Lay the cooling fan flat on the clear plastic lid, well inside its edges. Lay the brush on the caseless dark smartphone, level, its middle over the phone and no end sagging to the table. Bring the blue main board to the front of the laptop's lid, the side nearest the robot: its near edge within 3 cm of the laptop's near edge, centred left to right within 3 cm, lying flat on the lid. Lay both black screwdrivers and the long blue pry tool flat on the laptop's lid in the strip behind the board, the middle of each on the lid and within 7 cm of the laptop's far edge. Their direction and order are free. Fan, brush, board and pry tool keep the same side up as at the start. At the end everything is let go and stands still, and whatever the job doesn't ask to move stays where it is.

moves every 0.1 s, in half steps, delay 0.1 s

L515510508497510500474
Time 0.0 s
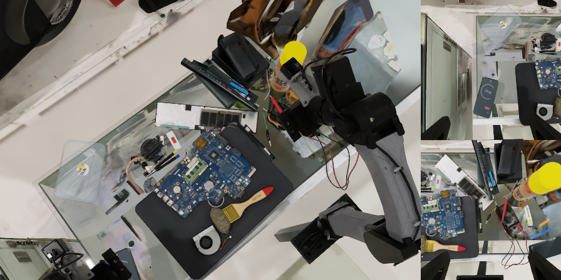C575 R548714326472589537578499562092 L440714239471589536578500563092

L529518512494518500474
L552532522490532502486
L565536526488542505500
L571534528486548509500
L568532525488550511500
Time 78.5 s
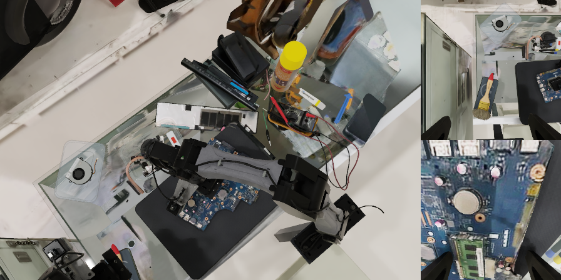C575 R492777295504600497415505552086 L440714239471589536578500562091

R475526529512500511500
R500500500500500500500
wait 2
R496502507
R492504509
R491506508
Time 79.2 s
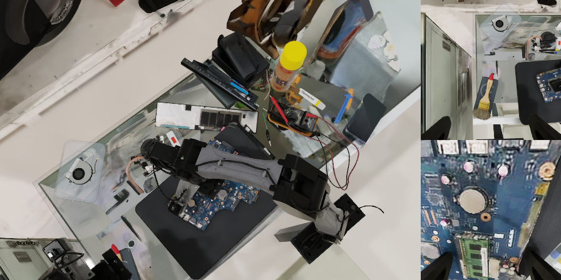C575 R494777294506600497415507552086 L440714239471589536578500562091

R491506508503500505492
R491506508503500505492
R489506509503500505484
R488504508503500505484
R486504509505500507484
R482504511505500507484
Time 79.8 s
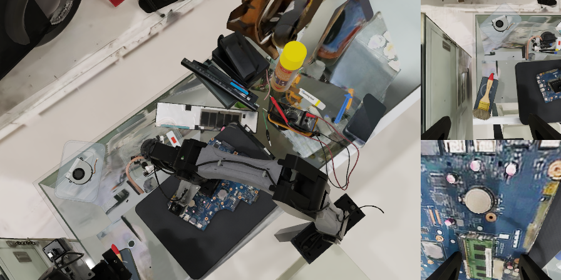C575 R495777294507600496415509552064 L440714239471589536578500562091

R484504512505500507484
R484504512505500507484
R484504512505500507492
R484504510505500507492
R484504512505500507492
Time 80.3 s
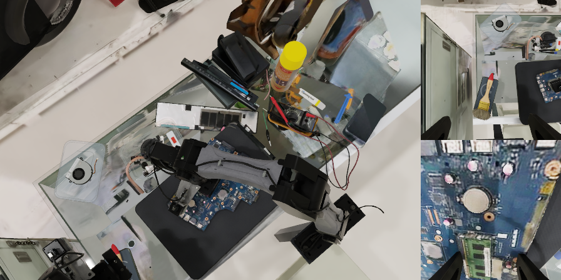C575 R494777294507600496415508553061 L440714239471589536578500562091

R484504512505500507490
R484504512505500507490
R484504510505500507490
R482504511505500507490
R484504510505500507490
R484504512505500507490
R484504512505500507490
R484504512505500507490
R484504510505500507490
R484504510505500507490
R484504510505500507490
R484504510505500507490
R484504510505500507490
R484504510505500507490
R486504509503500505490
R488504508503500505490
R489488504503506505490
R492472501503510505490
R496464489503526505490
R502458480503542505490
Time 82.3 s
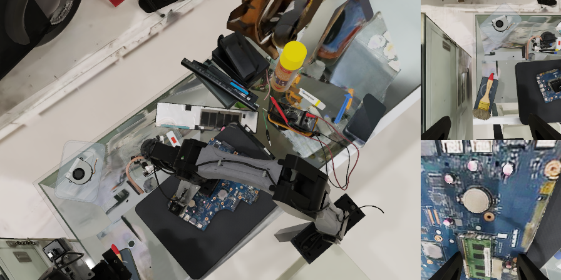C575 R494777294507600496416508553061 L440714239471589536578500562091

R503462476505550507490
R505466473503546505490
R510470474502536504490
R509478481499524504490
R509484484499516504490
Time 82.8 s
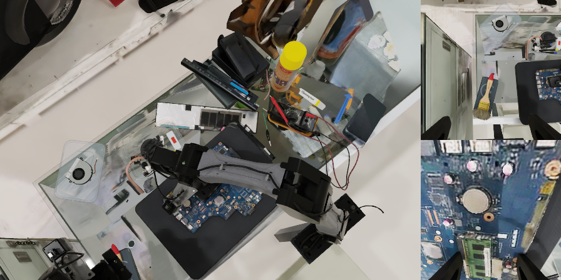C575 R494776293505600498429505570061 L440714239471589536578500562091

R507492483497512503490
R507498483497510503490
R507498483496510502490
R509500481496510502490
R509500481496510499490
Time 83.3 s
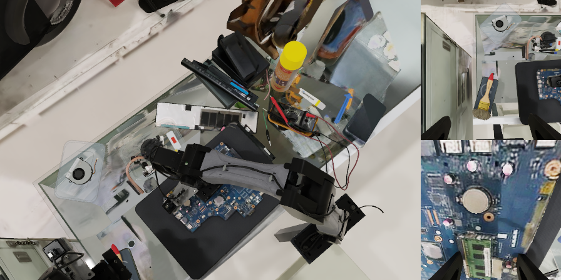C575 R494775293504600499429503571061 L440714239471589536578500562091

R510500482496510499490
R509502481496510499490
R509502481496510499490
R509502481496510499490
R510502482496510499490
R510482480496510499490
R511462478496510499490
R514462472496510499490
R515460468494512500490
R515470468494508500490
R517476475494506500490
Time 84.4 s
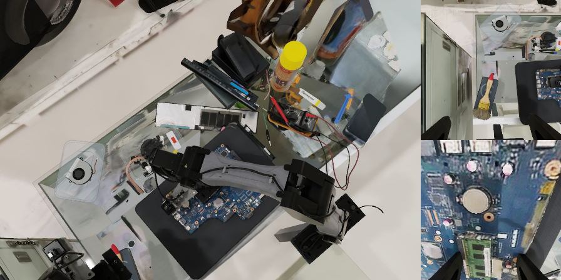C575 R494775291504600499432503573061 L440714239471589536578500562091

R518482479494504500490
R517482480
R517490480
R517496480496504499490
R517502480496504499490
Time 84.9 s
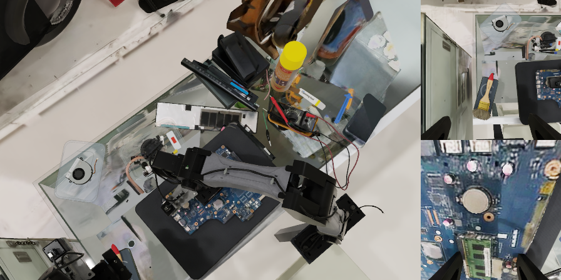C575 R494775291503600500432502573061 L440714239471589536578500562091

R517508480494504498490
R516508482494504498490
R516510482494504495490
R517510480494504495490
R517510480494504495490
R517510480494504495490
R517510480494504495490
R519510482494504495490
R519510482494504495490
R519494482491504492490
R517476483488504489490
R513462485488504489490
R513446485486504488490
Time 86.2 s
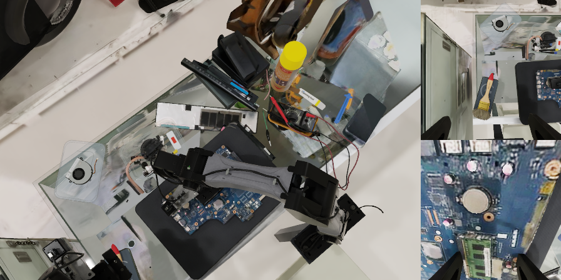C575 R494774291502600499432502573061 L440714239471589536578500562091

R516452485488502489490
R523466483488502489490
R530492481489502488490
R527506481491502489490
R524516484494502492490
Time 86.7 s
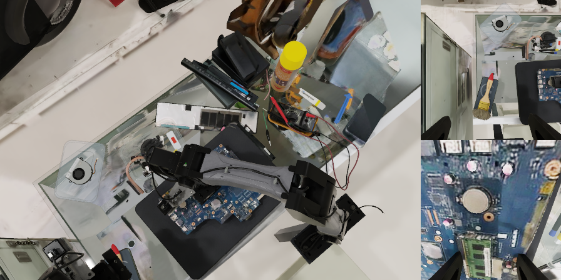C575 R493770290502600498432503573061 L440714239471589536578500562091

R524522484495502493490
R518516486495502496490
R511508491
R508506494
R511506491498504499490
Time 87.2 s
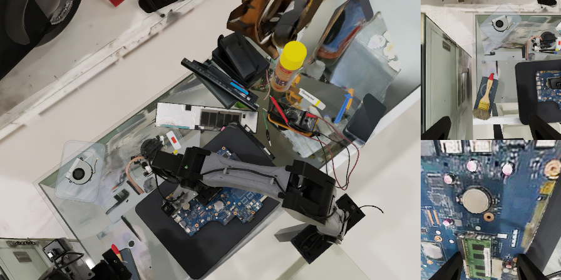C575 R494775290504600497432504573061 L440714239471589536578500562091

R514510491
R514510491498502499490
R514510491
R514510491
R516510490
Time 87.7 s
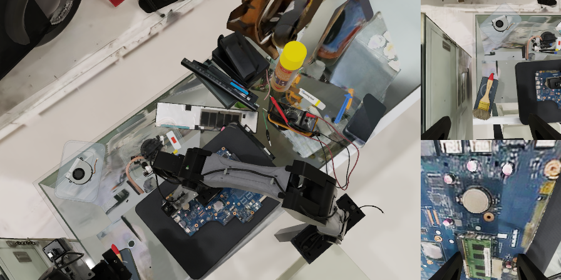C575 R494775290503600498432504573061 L440714239471589536578500562091

R516510490
R516510490
R516510490
R516510490
R516510490
R516510490
R521502489
R525492487
R527492484
R526494486
R525502487
R522512490497502495490
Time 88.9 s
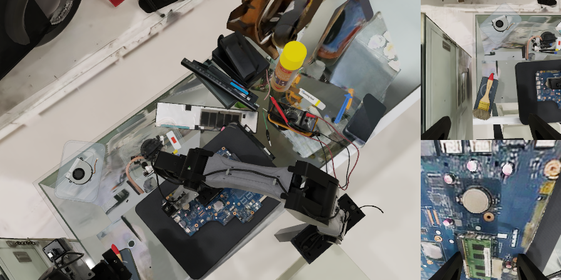C575 R494775290501600498432502573061 L440714239471589536578500562091

R522512490497502495490
R522512490498502493490
R523512489497502492514
R523514489497502492514
R521508489497502492510
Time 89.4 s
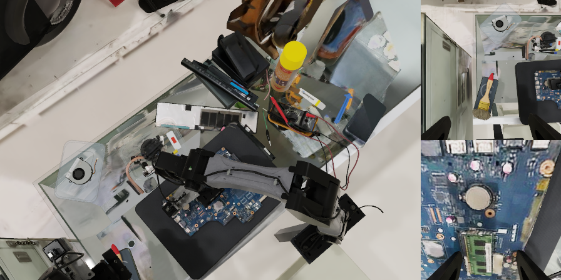C575 R495776290501600498432502573069 L440714239471589536578500562091

R512500492
R511498494
R512498492
R510474495
R508450497
R503418503497504497460
R501398508496504499460
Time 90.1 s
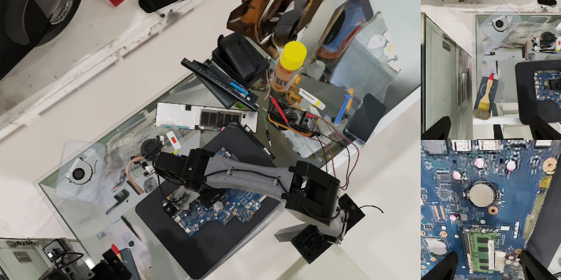C575 R494774290501600498432502573064 L440714239471589536578500562091

R492416525492504503474
R484444539488504508494
R479472545484504510500
R469490545481502513500
R459494541480500517500
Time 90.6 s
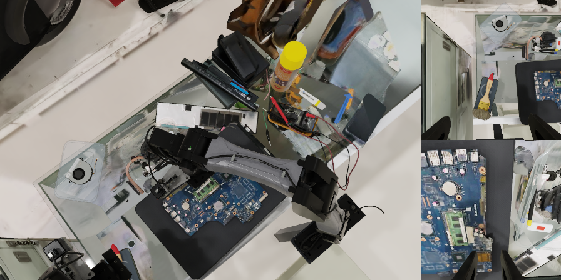C575 R486762300490599497436496577029 L440714239471589536578500562091

R449488543482498524500
R439490548482498527500
R434492551483500528500
R435494547483500528500
R455494524487498521500
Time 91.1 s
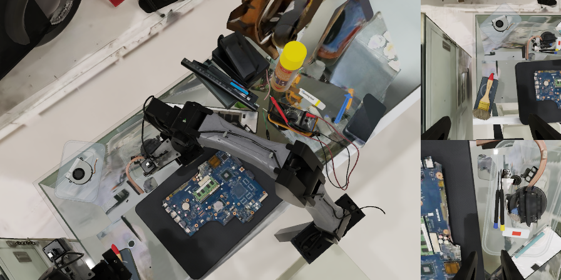C575 R478763311479597490439494579029 L440714239471589536578500562091

R469506508487496512500
R477514499488496508500
R482522500486496504500
R486522501487498502500
R489514501490498502500
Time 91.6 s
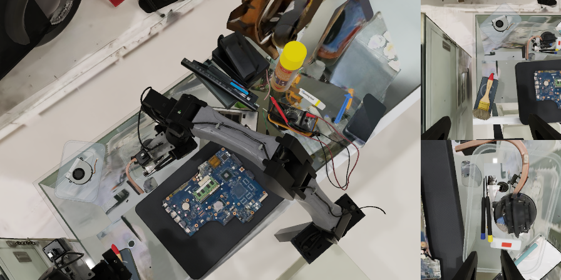C575 R473768314475596485439496579029 L440714239471589536578500562091

R493506499490498502500
R493502496492498503500
R493504496493498502500
R495508496492498501500
R497510495492498501500
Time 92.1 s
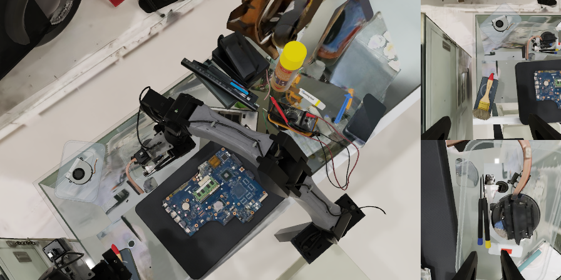C575 R472772315476596484439498579029 L440714239471589536578500562091

R495504496492498501500
R495496496493498502500
R495492496495498503500
R497492495493498502500
R500492494493500502500
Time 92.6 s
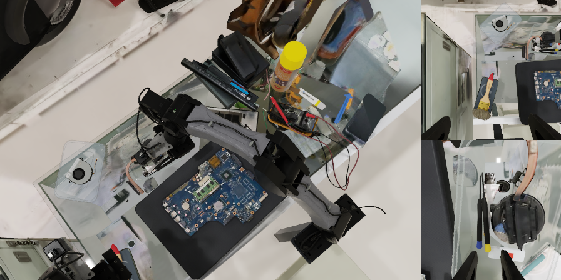C575 R472774315477596483439499579029 L440714239471589536578500562091

R500490494493498502500
R500492494493498502500
R500492494493500502500
R500490494493500502500
R500492494493500502500
R500492494493500502500
R500492494493500502500
R500490494493500502500
R500492494493500502500
R500492494493500502500
R500492494
R501492496
R501492496
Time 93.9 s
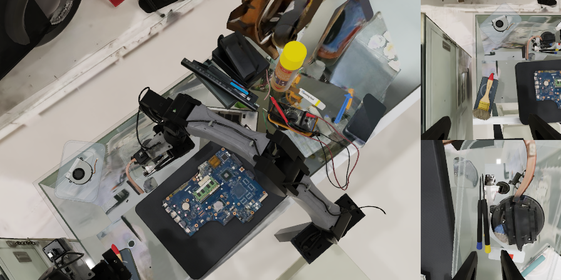C575 R472774315476595482439500579029 L440714239471589536578500562091

R501492496
R501492496
R501492496
R502494494
R505500494
R505502494
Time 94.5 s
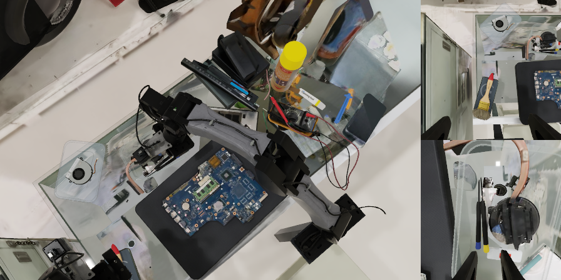C575 R471773315475595481439499579029 L440714239471589536578500562091

R507502495
R505502497
R505502497
R525490490500498497472
R543480484501498496472
R568480477507496492491
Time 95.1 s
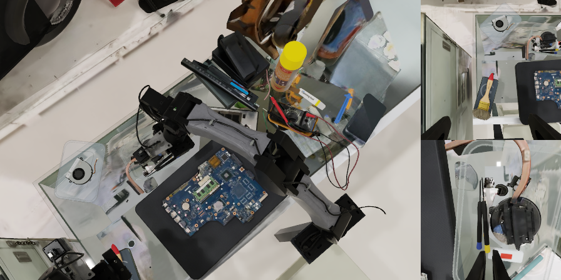C575 R472774314476595480439501579005 L440714239471589536578500562091

R574466477514494493500
R559456488518494500500
R545464497523494501500
R540480500521494500500
R540490500520494499500
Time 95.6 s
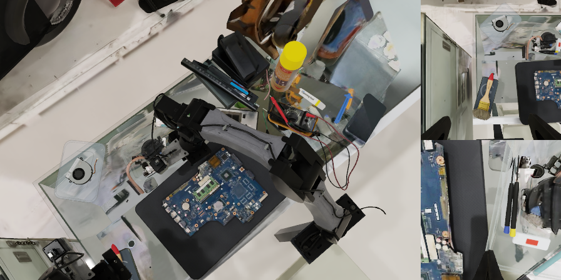C575 R485773309483597480437505578000 L440714239471589536578500562091

R533488502520494499500
R523482504518496500500
R513484506516496503500
R510490506514496505500
R509496505513498503500
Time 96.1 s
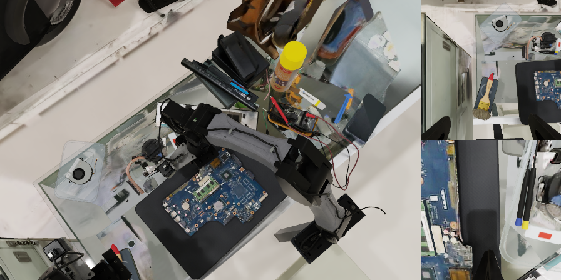C575 R489774308485597483436504577000 L440714239471589536578500562091

R509496505513498503500
R505492507513498503500
R505488507513498503500
R505484507513498503500
R506484505511498502500
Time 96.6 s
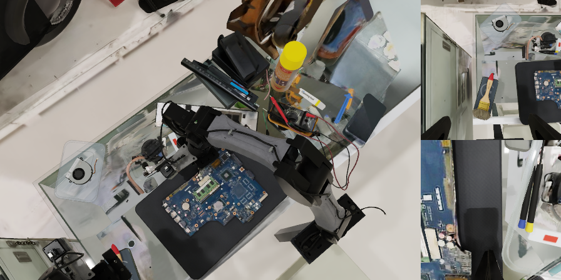C575 R489777309485598484436503577000 L440714239471589536578500562091

R507482504511498502500
R507482504511498502500
R507482504511498502500
R507482504511498502500
R507482504510498504500
R507482504510498504500
R506482505509498502500
R503484505509498502500
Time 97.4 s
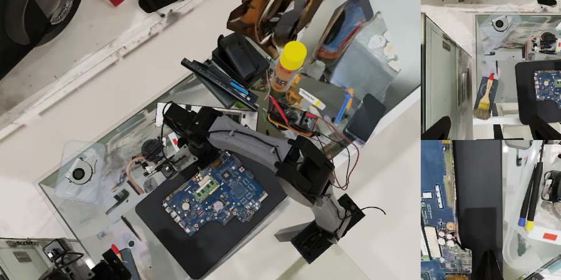C575 R490776309485598485436501577000 L440714239471589536578500562091

R505486504509498502500
R503486503507500501500
R503486503507500501500
R503486503506500502500
R503486503506500502500
R503486503506500502500
R503486503506500502500
R503486503506500502500
R503486503506500502500
R502490501
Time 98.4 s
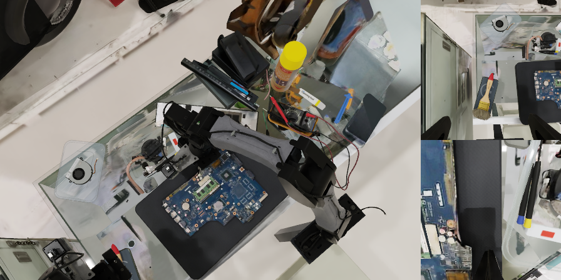C575 R490775309484598487436500576000 L440714239471589536578500562091

hold
hold
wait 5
R503506500500500497500
R503510500
R504514501498498496500
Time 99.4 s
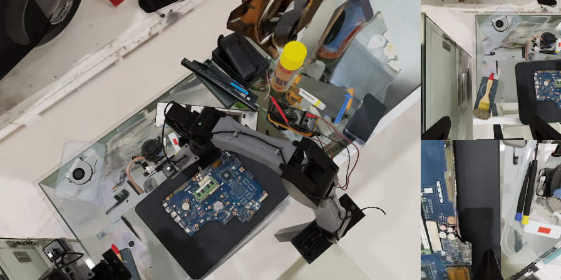C575 R490775310484598489436498577000 L440714239471589536578500562091

R506518500
R506522500497500495500
R506524500495500493500
R506528500495500493500
R506534500494500492500
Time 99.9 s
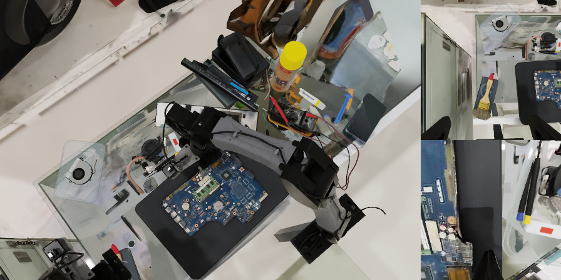C575 R491775310485598489436499576000 L440714239471589536578500562091

R507534498494500492500
R507540498492500491500
R508546497492500488500
R508546497492500488500
R510550498492500488500
R510548498492500488500
R508546497492500488500
R511550496492500488500
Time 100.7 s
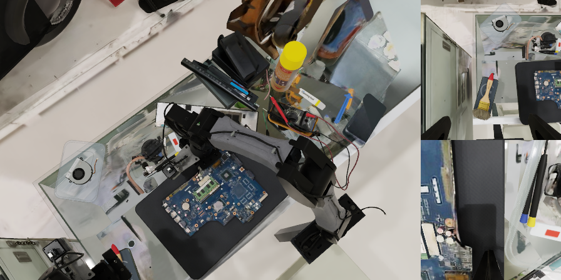C575 R491778309486598487436501576000 L440714239471589536578500562091

R511550496492500488500
R511546496492500488500
R500500500500500500500
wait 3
R505500494
R511498488
R517496480
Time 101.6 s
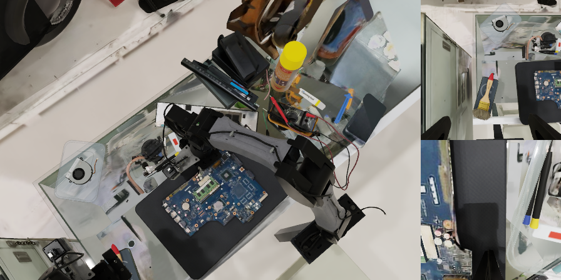C575 R491778309487598487436501576000 L440714239471589536578500562091

R520494477
R515494483
R509496487
R508498488
R509500487
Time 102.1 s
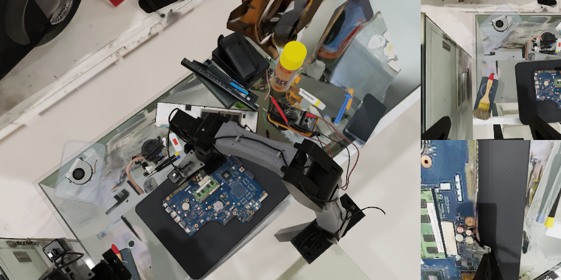C575 R495778306488598487435502576000 L440714239471589536578500562091

R510498485
R509496487
R508496491
R504498493
R504500493
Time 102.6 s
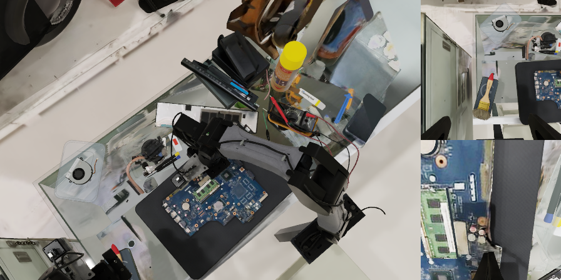C575 R497777304487598488434501575000 L440714239471589536578500562091

R502502494
R504500495
R505502494
R505502494
R504502493
R505500494
R505500494
R505500494
R505500494
R505500494
R505500494
R505500494
R504500495
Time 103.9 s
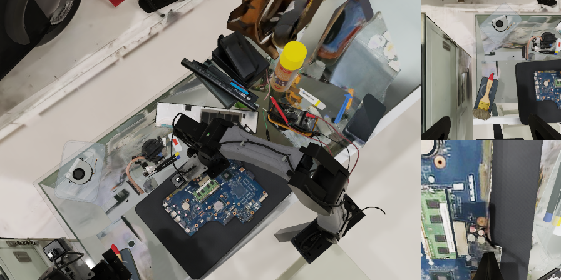C575 R496778304486598488435500576000 L440714239471589536578500562091

R504500495
R505500494
R504500495
R504500495
R504500495
R504500495
R504500495
R504500495
R504500495
R504500495
R498496496
R494494495
R493492496
R487488499
R482488503
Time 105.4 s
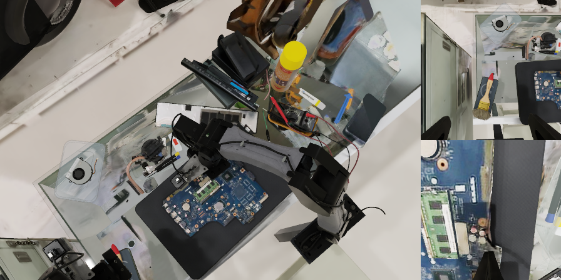C575 R497777303488598487435502576000 L440714239471589536578500562091

R479490506
R475494507
R471496509
R471500509
R469508508
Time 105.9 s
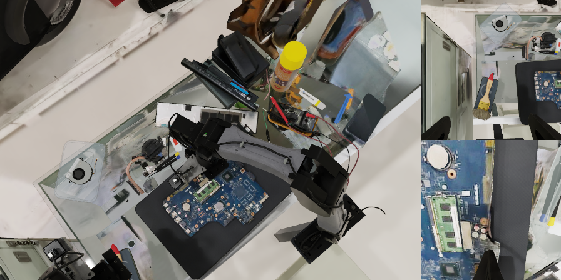C575 R495773302488598487435502576000 L440714239471589536578500562091

R470516503
R472518505
R470518503
R468516504
R469518505
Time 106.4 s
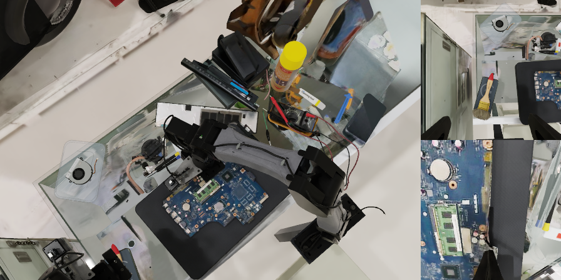C575 R493772301488598487435502576000 L440714239471589536578500562091

R469522505
R472526505498502499500
R472524507
R475528507
R481530510498502499500
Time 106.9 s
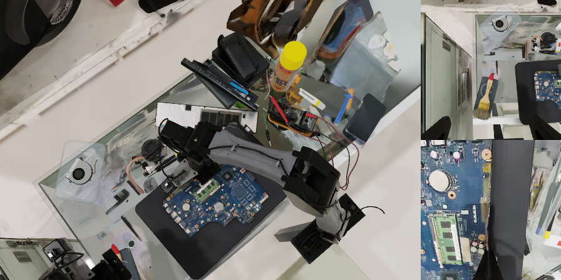C575 R491773299489598486435503576000 L440714239471589536578500562091

R481530510
R484536510498502496500
R484536510
R484534510
R484534510500500497500
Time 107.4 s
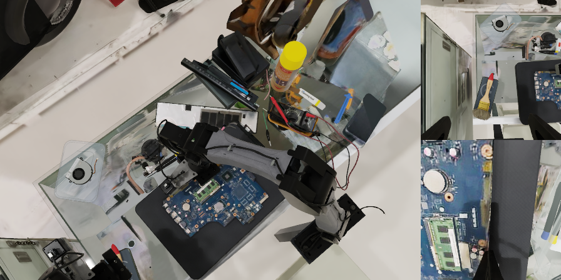C575 R491776299491599485435506576000 L440714239471589536578500562091

R485538511498500496500
R485538511
R485536511498500496500
R485534511
R485534511
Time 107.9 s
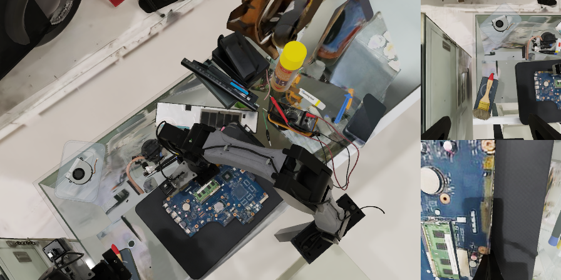C575 R492778298494599484436508576000 L440714239471589536578500562091

R486540509498500496500
R486546509
R500500500500500500500
hold
hold
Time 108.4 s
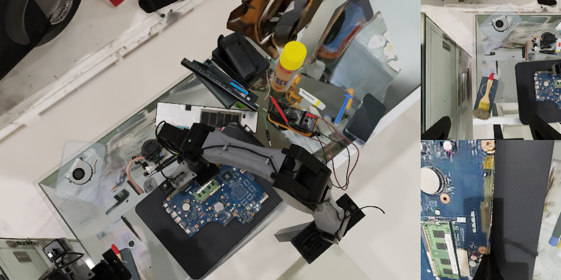C575 R492778298495599484436509576000 L440714239471589536578500562091

hold
R505502494
R511502488
R516502482
R513502482
R508502488
R504502490
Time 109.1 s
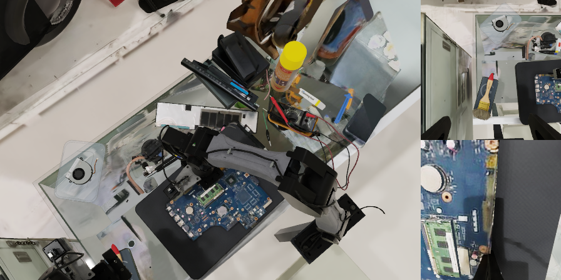C575 R495778296495599483436510576000 L440714239471589536578500562091

R504504490
R504504490
R505502488
R505502488
R501502493
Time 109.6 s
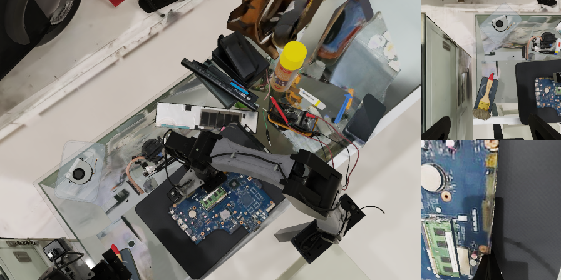C575 R497778293496599484436510576000 L440714239471589536578500562091

R497502497
R494502500
R494502500
R494502500
R494502500
R493502502
R494502500
R494502500
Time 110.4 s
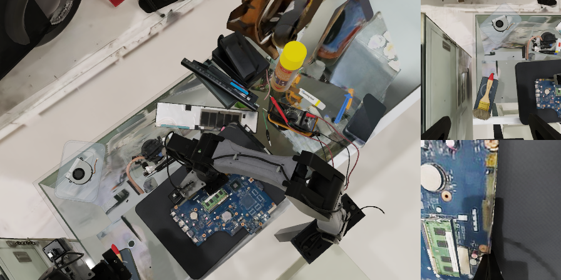C575 R498778293495599484436510576000 L440714239471589536578500562091

R494502500
R494502500
R494502500
R494500500
R494502500
R494502500
R494500500
R494500500
R494502500
R494502500
R494502500
R494502500
R494502500
R494502500
R494500500
R494500500
R494500500
R492482503
R491462508
R506454490
R525446471502500501500
R549454450503500500500
R562468445
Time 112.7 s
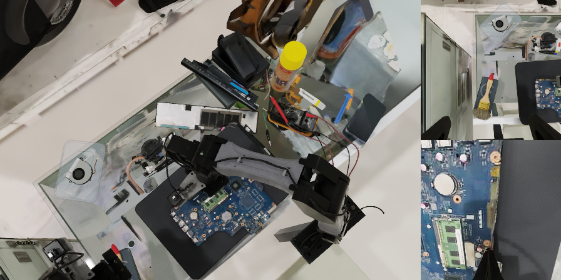C575 R498773290492599485435506576000 L440714239471589536578500562091

R558484455502502494500
R546496471502504494500
R537500479504504495500
R530500487504504498500
R521498492506504500500
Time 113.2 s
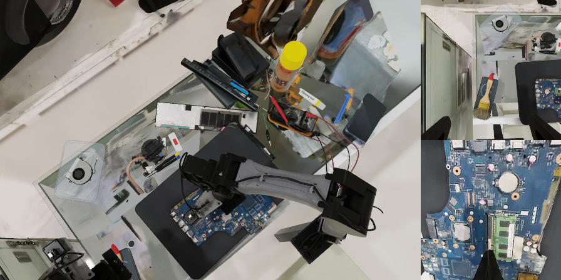C575 R508771279495599484434508575000 L440714239471589536578500562091

R513498498507504501500
R506504502507504501500
R503508505507504501500
R502512510507504501500
R501512511507502504500
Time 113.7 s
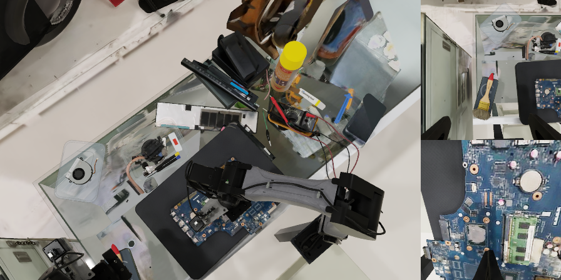C575 R511772276495599484435509575000 L440714239471589536578500562091

R498508514507502504500
R495502514507502504500
R491496516507502504500
R494496516507502504500
R495496514507500501500
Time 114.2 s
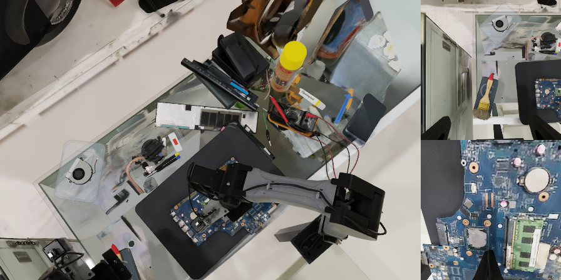C575 R511774276494599484435508576000 L440714239471589536578500562091

R498496514507500501500
R498496514507500501500
R498496514507502501500
R498496514507502501500
R498496514507502501500
R498496514507500501500
R498496514507500501500
R498496514507500501500
R497496513
